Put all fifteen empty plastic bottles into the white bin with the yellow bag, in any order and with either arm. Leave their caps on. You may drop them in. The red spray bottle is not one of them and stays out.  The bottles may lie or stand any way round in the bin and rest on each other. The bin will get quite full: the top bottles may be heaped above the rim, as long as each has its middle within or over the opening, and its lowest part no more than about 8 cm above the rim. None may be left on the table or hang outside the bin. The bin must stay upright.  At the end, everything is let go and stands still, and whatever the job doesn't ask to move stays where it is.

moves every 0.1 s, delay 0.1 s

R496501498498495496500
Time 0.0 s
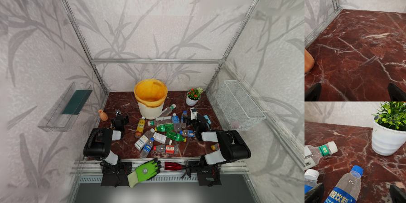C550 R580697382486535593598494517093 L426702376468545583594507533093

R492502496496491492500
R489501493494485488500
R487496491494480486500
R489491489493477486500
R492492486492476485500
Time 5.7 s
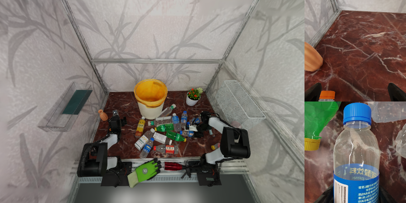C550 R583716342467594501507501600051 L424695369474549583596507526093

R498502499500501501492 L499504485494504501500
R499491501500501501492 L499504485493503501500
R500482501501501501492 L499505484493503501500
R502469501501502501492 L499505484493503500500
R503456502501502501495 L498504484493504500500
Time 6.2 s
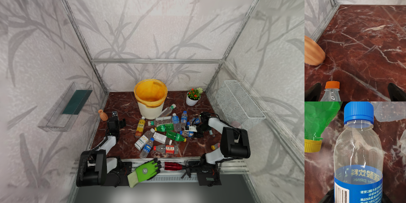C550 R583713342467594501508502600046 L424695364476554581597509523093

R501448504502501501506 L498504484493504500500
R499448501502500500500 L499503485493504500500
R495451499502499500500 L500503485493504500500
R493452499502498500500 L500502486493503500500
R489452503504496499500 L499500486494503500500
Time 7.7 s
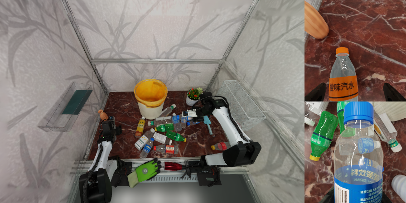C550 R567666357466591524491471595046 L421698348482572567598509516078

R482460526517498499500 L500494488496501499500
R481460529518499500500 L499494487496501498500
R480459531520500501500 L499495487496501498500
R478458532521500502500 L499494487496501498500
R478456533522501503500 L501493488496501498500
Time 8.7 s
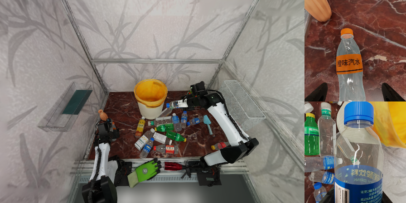C550 R546645372458577548485441580046 L420697338485580558598506517076

R473450539523503507500 L500493488497500498500
R472450540523504508500 L501492489497500498500
R471450539523504508500 L501493489498500498500
R471452540523505509500 L501494489498500498500
R470453541523505509500 L501494489498500498500
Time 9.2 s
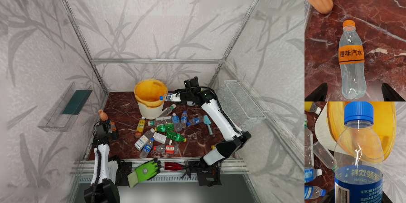C550 R533637383454566559487429570046 L420697334485582555598505519076

R470454542522505509500 L501494490498500498500
R469454542522505509500 L501493491498500498500
R468455542522506510500 L501493491498499498500
R469457540522506510500 L501493491
R469458540521506510500 L501493492499499498500
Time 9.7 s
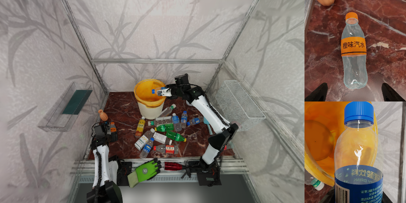C550 R519634395451556567491421560046 L419696330486584552598503521076

R469459541521507510500 L501494492
R470460540520507510500 L501494493499500498500
R472462537519507510500 L502494494
R482462528517506509500 L502494496
R487463525516506509500 L502494497500500499500
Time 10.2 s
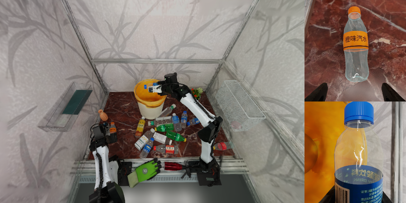C550 R506635406451548573494415552046 L419696328486586550597502523076

R490463522515506509500 L501493497
R489463522515505509500 L501493497
R492465517514505509500 L501493498
R494467515513505508500 L501494498
R495467514513505508500 L501494498
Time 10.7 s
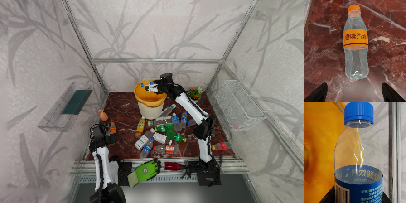C550 R501635411451544575496413549046 L419696327486586550597502523076

R495467514513505508500 L500494498501500499500
R496468513512505507500 L500494498
R497468512512505507500 L501494499
R498466511512504507500 L502494499
R498468511512504507500 L502493500
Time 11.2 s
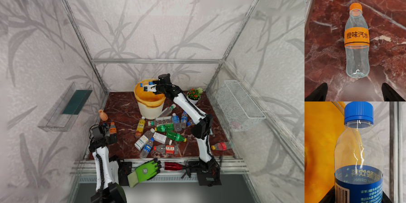C550 R499637413452543576497412548046 L419696326486586549597502525076

R498468511512504507500 L502494500
R498468510511504507500 L501495500
R499467509511504507500 L501498499
R500466509511504507500
R501464508511504507500
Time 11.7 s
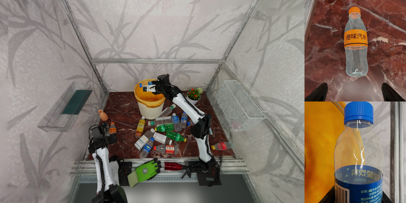C550 R498638413452543577497412547046 L419694326487585551597501523076

R502464508511504507500
R501467507510503507500
R500476505508502505500
R500484503505501504500
R500491501503501502500
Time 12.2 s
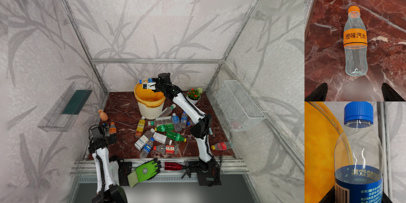C550 R498631416453534581503408540046 L420694326487585551597501523076

R500495500
R500497499
hold
hold
hold
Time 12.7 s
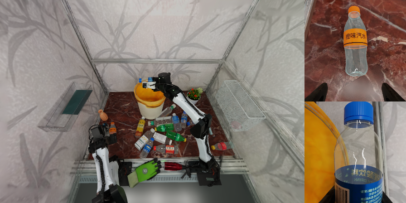C550 R498629416453532582504408538046 L420694326487585551597501523076

hold
R501500499500499500538 L500506504500498500500
R501500499500499500538 L500512508500496500500
R501500500500500500522 L498523513499495500500
L497534516498495499500
L494540517499495500500
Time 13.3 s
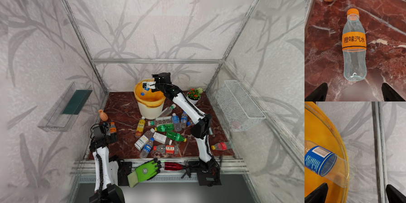C550 R498629416453532582504408538083 L420698329487586550597501524076

L492537520501496501500
R505500498498501501500 L492530521503497502500
R509499496496502502500 L492525521504497502500
R516497493494504504500 L493520518504498502495
R523495490492505506500 L494516515504498502495
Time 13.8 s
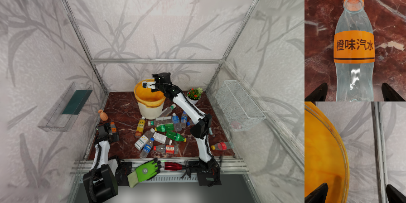C550 R499629415453532582507409540083 L418711335487587547596500527073

R529494485490507507500 L497511509503498502492
R534492484488508509500 L499508504502498502492
R540496484487510510500 L500507500501499501492
R543501484485512510500 L501508498500499501492
R544508483483513510500 L501509496499499500492
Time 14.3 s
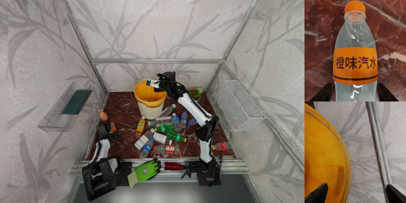C550 R508625410456535582521415548083 L417711338486585550596500527060

R543510483482514511500 L502509495498499500492
R544514482481515511500 L502507496498499500492
R545516482481516511500 L501504498499499500492
R545518481481517511500 L500494498499499500492
R545519481480517511500 L500485496499499500492
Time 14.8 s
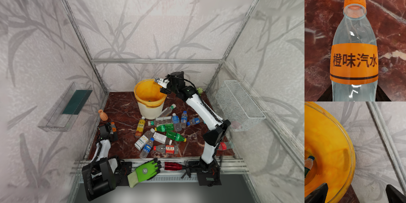C550 R523626404463543582542429556083 L417713337485586550596501528049

R544520481481518511500 L501472494499499500492
R543522481481519511500 L501459495500500500495
R542525481481519511500 L502451496500501500506
R540525481481519510500 L504453493
R540525482481520510500 L506456491496504499500
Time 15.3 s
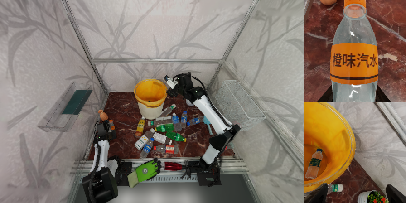C550 R536630398473553580564448556083 L417699337483584552596501528048

R539525482481520510500 L508458490496505500500
R537526481482521509500 L509457493496507501500
R537527481482521509500 L510456494497509502500
R535528481483521508500 L511456496497511502500
R535527481483521508500 L511458498497513503500
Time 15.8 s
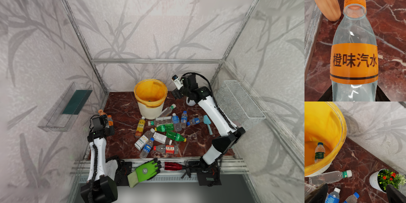C550 R547635393483562576583467546083 L418682338485584553597503523048

R535527481484521508495 L513461500497515503500
R534527481484521508495 L514461501498516503500
R534527481485522507492 L516461503499517504500
R532527481485522507495 L518460505500519504500
R532528480486522506500 L520462508500520505500
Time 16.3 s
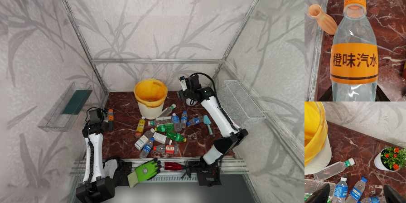C550 R557641389492571570595484527074 L422666341489583555599509506048

R532528480486522506500 L520463509501521505500
R532527480486523506500 L521464510501522505500
R532526480487523506500 L522464511502522506500
R531528480487524506500 L524465513503524506500
R531530479487524505500 L526467513504524506500
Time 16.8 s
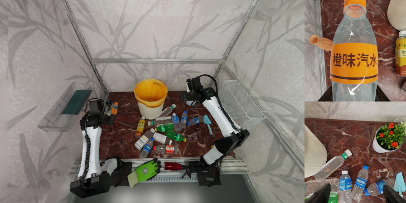C550 R565647385501577563600496503074 L429653349497581559597517482048

R530530479487524505500 L526468514504525506500
R530530479488524505500 L528468516505525507500
R530531479488524505500 L530469518506526507500
R529531479489524504500 L531471519506526507500
R528531479489524504500 L532472519506526507500
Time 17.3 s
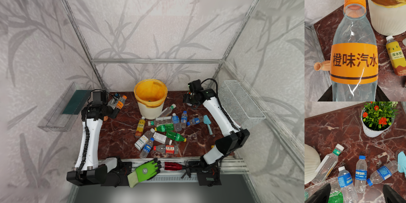C550 R573656381509583554597506475074 L439642358507578562586526457048

R528531478489524503500 L533472521507526507500
R528532478489524503500 L534474521507526507500
R527533478489524502500 L535476522508525507500
R526534479489523502500 L536478522508525507500
R525534479490523501500 L536479523508525506500
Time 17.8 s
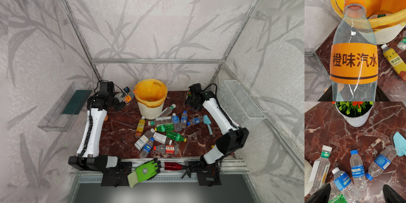C550 R579666377516588545585510449074 L452635369519575563567537436048

R524536480490523501500 L537479526509524506500
R523537482490522500500 L537480526509523506500
R522536484491521500500 L538482526510523505500
R521537485490521499500 L538483526510522505500
R520540485489520499500 L537485526511521504500
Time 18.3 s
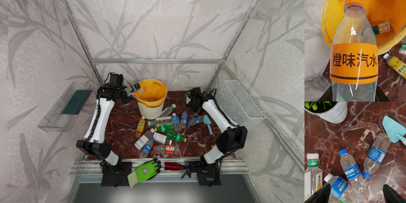C550 R584676374521591536569512429074 L465632381529573562545546424048

R519541485489519498500 L537485527511520504500
R518541484489518497500 L535486526511518503500
R517538485489516497500 L532486524511517503500
R515530486490512497500 L524487516509513501500
R515528486490510496500 L521488513508512501500
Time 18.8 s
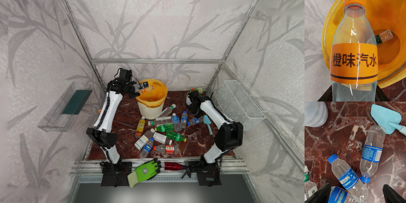C550 R587686373525593528552511416074 L478633391536571561526555420048

R514526484489509496500 L519487511508510500500
R514527483489508496500 L519488511507510500500
R513524483488506496500 L515489507506508499500
R513523482488506496500 L513490506505508499500
R512522483489505495500 L512490505505507499500
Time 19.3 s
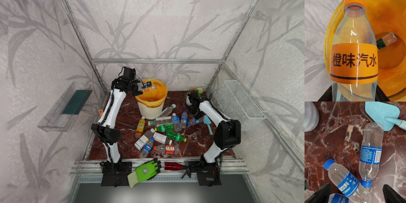C550 R588690373526593525546511412074 L481633395538570560520558421048

R513522483489505495500 L513490506505507499500
R513522482488505495500 L513492505505507498500
R513522482488505495500 L513492505505507498500
R513522481488504495500 L513492505505507498500
R513520481488504495500 L512493504504506499500
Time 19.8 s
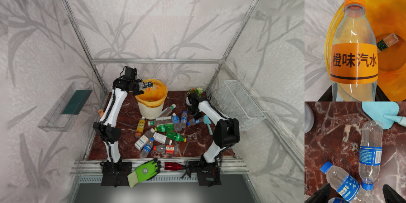C550 R588693373527593523542510410074 L484633397540569560516560421048

R512518481488503495500 L511493503503505498500
R512516481488502495500 L508490502504505498500
R512515481489501495500 L506488501504504498500
R512514481489501495500 L506487500504504497500
R512514481489501495500 L506487500504504497500
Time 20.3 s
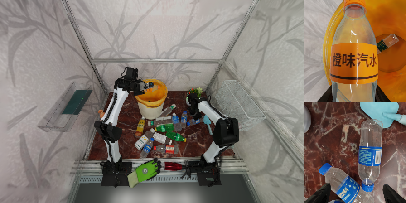C550 R589694373528594522540509409074 L485634398541569560514560421048

R510512483489501496500 L505490500503503498500
R507508486491500497500 L503493500502502499500
R504504489494500498500 L502496500
R502501493497499499500
R501500496 L501503501
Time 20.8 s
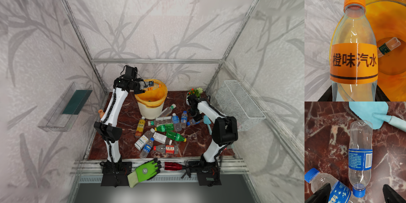C550 R591697369532594513539500408074 L486631398544566561513562423048

L500503500
R499498501
R499498501
R499498501
R499498501
R499498501
R499498501
R499498501
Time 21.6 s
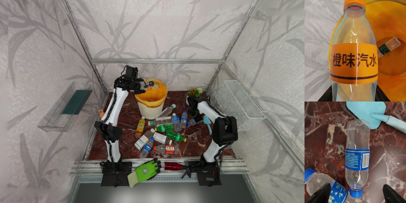C550 R592698368532594513540499408074 L487631398544567560513562422048

R499498501
R499498501
R503504503501502500500 L499500499500500500538
R506510504501503501500 L499500499500500500538
R510520505501503501500 L499500499500500500522
R512529506501503501500
R511535508
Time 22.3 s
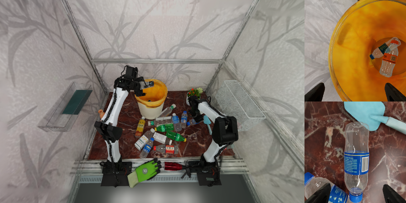C550 R594701368532594512537500407074 L487631398544567560513562422085

R510538511
R508536511 L501496498
R507533511 L502493497501501499500
R504527510501500501495 L504490493501501498500
R503524509501500501495 L505487489501502497500
